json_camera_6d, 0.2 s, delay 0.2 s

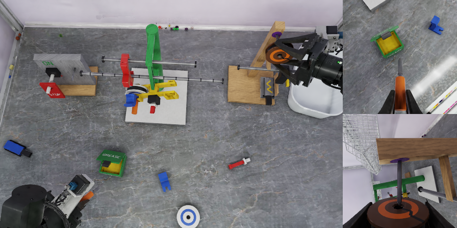R 262 -148 646, -76 -43 48, 25 49 84, 64. L -218 213 659, 36 -13 92, 76 61 -22, 14. Camera 817, 0 -33 -94
{"right": {"position": [0.262, -0.148, 0.646], "rotation": [0.596, -0.758, 0.263, 0.252, 0.488, 0.835], "gripper": 0.064}, "left": {"position": [-0.218, 0.213, 0.659], "rotation": [0.532, -0.785, -0.317, 0.765, 0.606, -0.217], "gripper": 0.014}}

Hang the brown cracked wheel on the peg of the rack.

{"right": {"position": [0.264, -0.159, 0.653], "rotation": [0.601, -0.754, 0.265, 0.251, 0.493, 0.833], "gripper": 0.057}, "left": {"position": [-0.218, 0.213, 0.659], "rotation": [0.532, -0.785, -0.317, 0.765, 0.606, -0.217], "gripper": 0.000}}
